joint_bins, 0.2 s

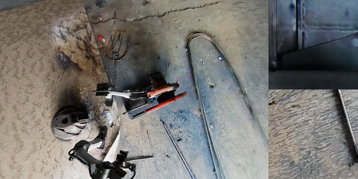R joints -12 77 99 -85 -7 -11, 274 -249 306, 47 2 -88, 1 -100 -2, 93. L joints 5 86 57 -35 -14 -24, 343 277 97, 39 27 -88, 53 -85 -2, 49. Camera 273 96 1194, -3 20 -98, 99 16 0

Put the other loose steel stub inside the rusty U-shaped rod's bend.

128 128 128 128 128 128 255 129 132 125 135 129 129 136
